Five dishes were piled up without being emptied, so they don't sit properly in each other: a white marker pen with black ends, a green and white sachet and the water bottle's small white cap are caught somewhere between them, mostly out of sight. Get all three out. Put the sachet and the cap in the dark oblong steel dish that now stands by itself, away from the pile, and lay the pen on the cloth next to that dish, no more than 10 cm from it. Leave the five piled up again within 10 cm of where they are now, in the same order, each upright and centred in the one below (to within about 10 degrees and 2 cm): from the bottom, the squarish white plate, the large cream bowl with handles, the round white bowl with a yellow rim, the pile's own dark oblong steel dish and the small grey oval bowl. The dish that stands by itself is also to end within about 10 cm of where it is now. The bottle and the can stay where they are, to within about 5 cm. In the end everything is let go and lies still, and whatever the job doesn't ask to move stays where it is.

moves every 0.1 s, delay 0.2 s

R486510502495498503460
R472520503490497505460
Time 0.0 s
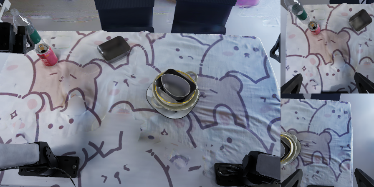C563 R595605332500588548600501499092 L409607340502589546600500497092

R455534505484495508460
R447544503479496510461
R444549501476497511471
R444548500475498512489
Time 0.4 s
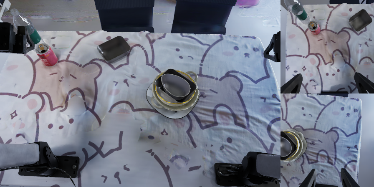C563 R583612335491592538599507507025 L409607340502589546600500497092

R443547499474498512500
R440546498474498513500
R439545497474497514500
R439543497475497514500
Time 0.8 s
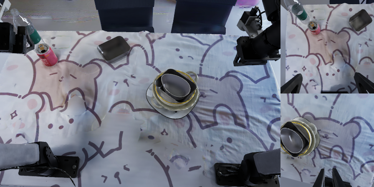C563 R565627338482597514598517511015 L409607340502589546600500497092

R447539497479498513500
R454534497484499511500
R467525496490500509500
R478521494493501506500
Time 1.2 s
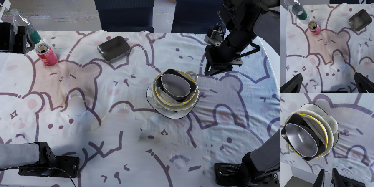C563 R549642339473596493595528511015 L409607340502589546600500497092

R486518493495501504500
R489516494495501503500
R491511494496501503500
R493507494496501503500
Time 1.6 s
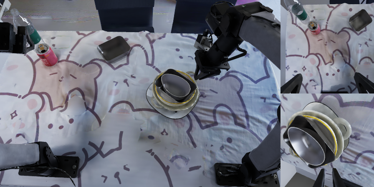C563 R545646339470595491595531510015 L409607340502589546600500497092

R494505493495501502500
R495504493495500502500
R495503492495500502500
R495503492495500502500
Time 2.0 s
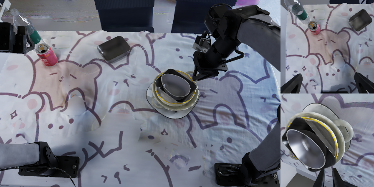C563 R544648339469595491594532510015 L409607340502589546600500497092

R495503492495500502500
R495503492495500502500
R495503492495500502500
R496503492495500502500
R498503493496500501500
R500503494496500500500
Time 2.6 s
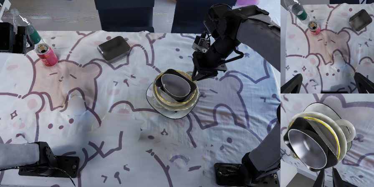C563 R543648339468594491594533510015 L409607340502589546600500497092

R500502495497500500500
R500502495
R501501496
R501501496
R501501496
R501501496
R501501496
R501501496
R501501496
R501501496
R501501496
R501500496
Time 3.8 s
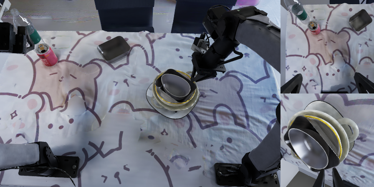C563 R543649338467594489594534509015 L409607340502589546600500497092

R501500497
R501500498
hold
hold
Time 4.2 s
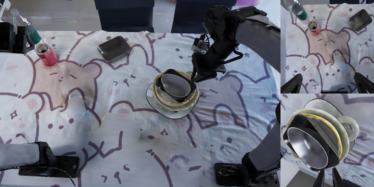C563 R543649338467594488594534508015 L409607340502589546600500497092

R499503498
R498506497
R497509496
R495510498500499500500
R494509502
R493508505
R494506506
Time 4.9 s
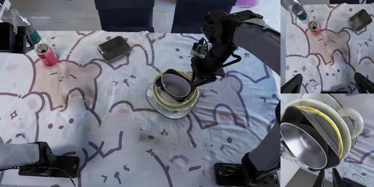C563 R542652335468594484594533508015 L409607340502589546600500497092

R496504506
R497502507
R498501506
R498501506
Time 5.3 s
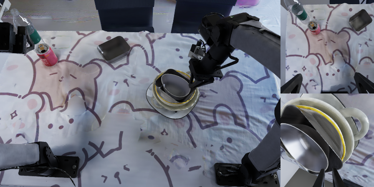C563 R542653335468594484594533508015 L409607340502589546600500497092

R498501506
R498501506
R498501505
R498501505
R498500505
R498500504
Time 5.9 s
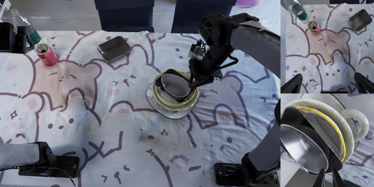C563 R541653335468594485594533508015 L409607340502589546600500497092

R498500504
R498500504
R498500504
R498500504
R499500503
R499500503
R499500502
hold
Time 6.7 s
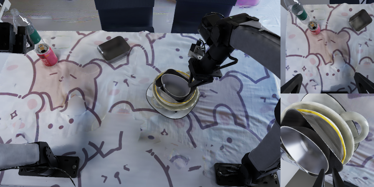C563 R541653336468594486594534509015 L409607340502589546600500497092

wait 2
R497508500
R494516499
R493519499
R493517502500500500500
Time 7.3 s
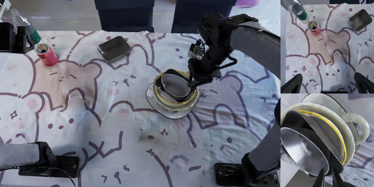C563 R541655335468594486594534509015 L409607340502589546600500497092

R496512504
R498509504500500500500
R499506502
R500504501
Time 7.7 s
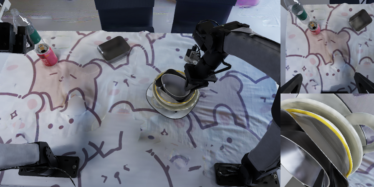C563 R539660335468594485594534509015 L409607340502589546600500497092

R500502501500500499486
R501501500500500499486
hold
R501502500
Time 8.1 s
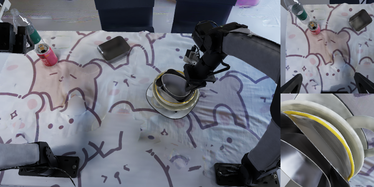C563 R539661336468593485594534509005 L409607340502589546600500497092

R501502500
R501502500
R501485500502500500496
R501469500503500501496
R501456501503500501496
R501444501504500501496
R501440501503500501496
R503441497500500500496
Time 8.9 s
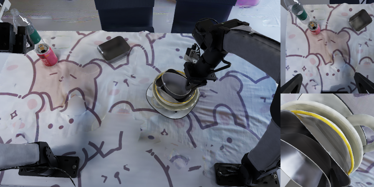C563 R538655337468593486594534509005 L409607340502589546600500497092

R504459495
R505478494
R505493491497500498496
R504494494
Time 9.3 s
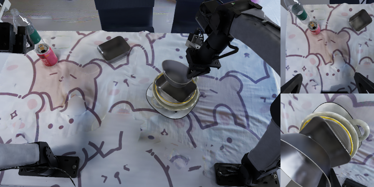C563 R538644338467594487593534510005 L409607340502589546600500497092

R504494495
R503494496
R503494496
R503494496
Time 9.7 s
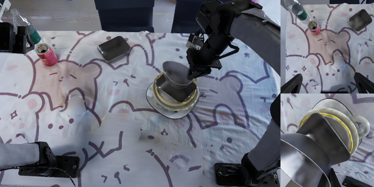C563 R538644338467593486594534509005 L409607340502589546600500497092

R503494497
R503494496
R503494496
R503494497
R503494497
R503494496
R503494496
R503494496
R503494496
R503494497
R503494497
R502494499
R502494500
R502494501
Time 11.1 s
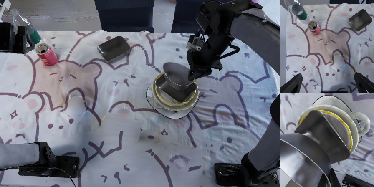C563 R538643337468593485594534509005 L409607340502589546600500497092

R501494501
R501494501
R501494501
R501494501
R501494501
R523490505505500499496 L518506497498496498460
R545486509507500497496 L536512495496492496460
R565486512507499497496 L557519491493487494460
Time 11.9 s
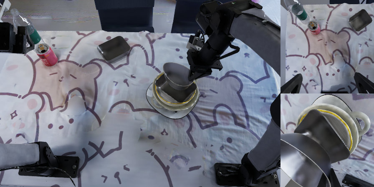C563 R539643337468593484594534509005 L410607340502589545600499497072

R577486511507498497496 L565518488493480493461
R577492508505495497496 L566517487494475492471
R574498507503493497496 L564519488493471492491
R572501508503492497496 L562523491492469492500
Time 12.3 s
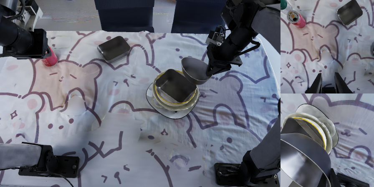C563 R557643342469594488595532504005 L431614338506593537600494499019

R571505510503492498496 L564527493490468492500
R572514514504492497496 L565527493491468492500
R573518517506492497496 L567524494492469492500
R571523516506492497496 L569520495493470491500
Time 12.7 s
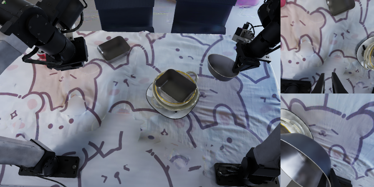C563 R583645346470595490595531504005 L458623333506596526597488523014

R570526516506492497496 L572516496494471490500
R568529516506492496496 L574515495494471489500
R566531517506493496496 L576517493493473489500
R549538511505493497496 L577518490491474489500
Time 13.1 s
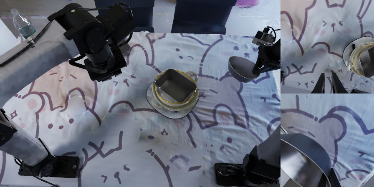C563 R604654349470595491595531506005 L481632331506598519588486545014

R534544506503494498496 L578520489490475489500
R518544502502494498496 L570520488490477489500
R510544500501495498496 L562521489490479490500
R507536501502496498496 L541521492492484493500
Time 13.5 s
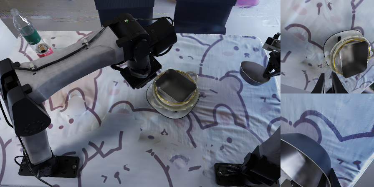C563 R616666351471595492595530509005 L506639329512598514575481564014

R507527503502497498496 L526522496494489496500
R507521503503498498496 L513518498496494498500
R506519502502498498496 L508516498497497499500
R501512501501498500496 L504515496497498500500
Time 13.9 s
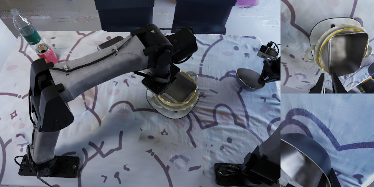C563 R616675352471595492595529511005 L516645329517598512565480573014

R497504504501498502496 L501514495497499502500
R498501503 L500511494497499502500
R498501502 L500509494497500502500
R499501502 L499509494497500502500
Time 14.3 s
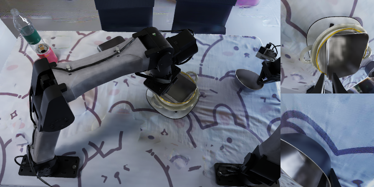C563 R616676352471596493595529511005 L517647329518598512564479574014

R499501502 L499509494497500503500
R499501502 L498509493497500503500
R498501502 L498508493497500503500
R499501502 L498508493497500503500
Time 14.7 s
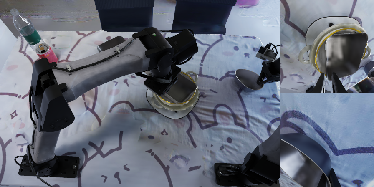C563 R616677352471596493595529511005 L517647330518598512564479574014

R499501502 L498508494497500503500
R499500502 L498508493497500503500
R499500502 L498508493497500503500
R499500502 L498508493497500503500
R499500502 L498508493497500503500
R499500502 L498508493497500503500
R500500502 L499508494497500502500
R500500502 L499507496497500502500
L498505497
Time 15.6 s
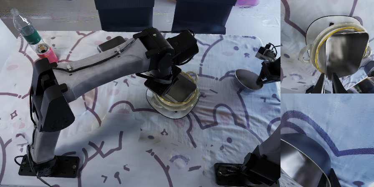C563 R615677352470595493595530511005 L517647329518598512564479574014

L498503498
L498501498
L498501498
L498501498
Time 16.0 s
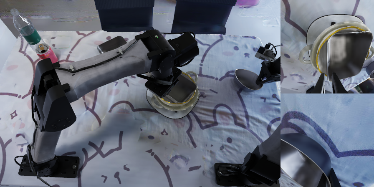C563 R615677352470595493594531512005 L518648329517598511564480574014

L497501499
L497501499
L497501498
L498501499
L497501499
R500499499499501500526 L499505498
R500499499500501500526 L500508499500500501500
R500500499500501500519 L501512498
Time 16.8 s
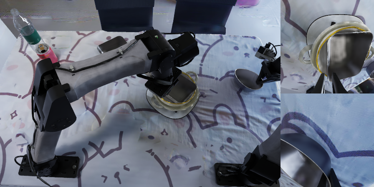C563 R616677352470595493594531512011 L518648329517598511564480575014

L503513499500501500500
R500500499 L505512500
L506511501
R502490499 L505508501
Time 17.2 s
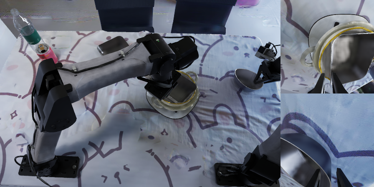C563 R615677352470595493594531512030 L517652328516598510564482575014

R505481500 L503506501
R507470501 L502503500
R508465500 L501502500
R506459495
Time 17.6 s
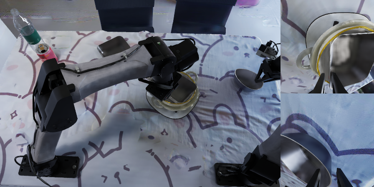C563 R616673354470595494594530513030 L518654328517598510564481574014

R503455491497500501500
R501467490496500501500
R499481489496500501500
R498494488496500501500
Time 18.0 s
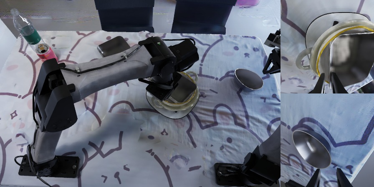C563 R618660356471596496595529514030 L518654328517598510564481574014

R499498490497501501500
R501499493
R501499494
R501499495
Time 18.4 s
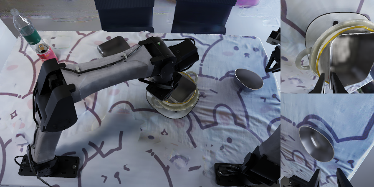C563 R618659354470595494594531513030 L518654328517598510564481574014

R502499495
R502499495
R502499495
R502499495
R502499495
R502499495
R502499495
R501499496
R500499496
R499499497
R499499497
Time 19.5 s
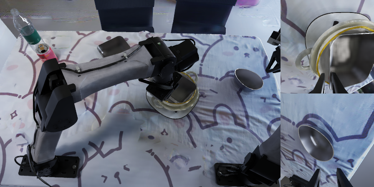C563 R618659354470595494594531512030 L518654328517598510564481574014

R499500497
R499500497
R499499497
R499499497
R499500497
R499500497
R499500497
R499499497 L502508501501500498500
R499499497 L504517503
R499499497 L506518503501500497500
R500499498 L509511505502500495500
R500499498 L507508504502500497500
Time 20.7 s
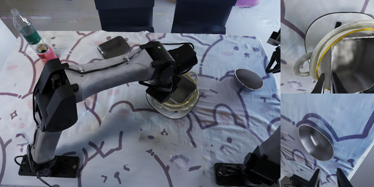C563 R618659354469595493594531512030 L519659328517598510564481574014

R500498498 L505506503
R500498498 L503502502
R500498498 L501502501
R500498498 L501502500500500500486
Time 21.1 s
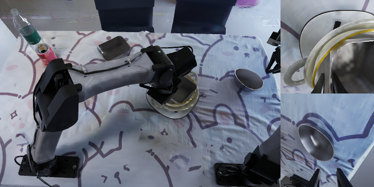C563 R618659354469595493594531512030 L520661329519598512564479574014

R500498498 L500501500499500500486
R500498499 L498501499
R500497499 L494504498498500503500
R501497500 L493504498498500503500
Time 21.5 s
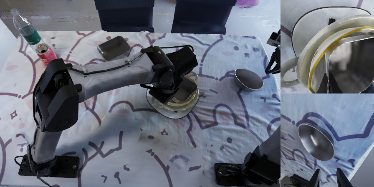C563 R618659353469595492594532512030 L522661330522597513564475573003

R501497500 L494504498498500503500
R501497500 L493486498499499502498
R501497500 L493468498500499500498
R501497500 L492457501
R501497500 L493448505501500498498
R501497500 L495447507502500499498
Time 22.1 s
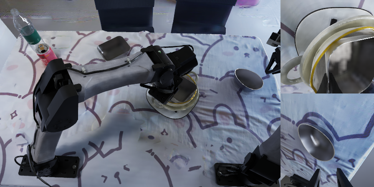C563 R618659353469595492594532512030 L521658329520597512564478574003

R501497500 L494452504500500501498
R501497500 L494469502
R501497500 L494491499499500503498
R501497500 L491502498498500504498
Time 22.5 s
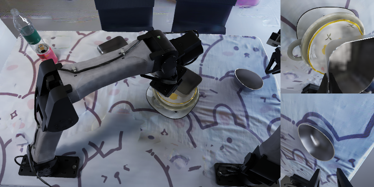C563 R618659353469595492594532512030 L523646330524596513563475573003

R501497500 L493501500499500503498
R500498500 L494498502
L494497502
L495496502
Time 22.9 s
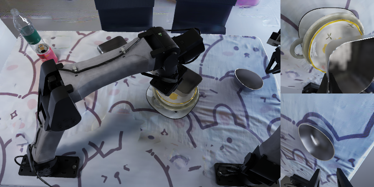C563 R618659353469595493594531512030 L522646329521597512564477573003

L495496502
L495496502
L495496503
L495496503
L495496503
L495496502
L495496502
L496496502
L497496502
L497496502
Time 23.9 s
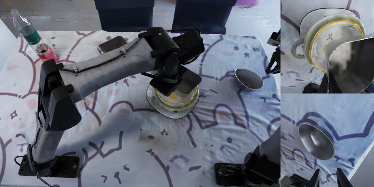C563 R618659353469595493594531512030 L521646329520597511564478574003

L497496502
L497495502
L497495502
L497495502
L497495502
L497495502
L498495502
L498495502
L498495502
L498495502
R483496494499506499488 L480486502505499498498
R466493487499512498488 L461477502509499497498
R447487482499519496493 L441470497511499495498
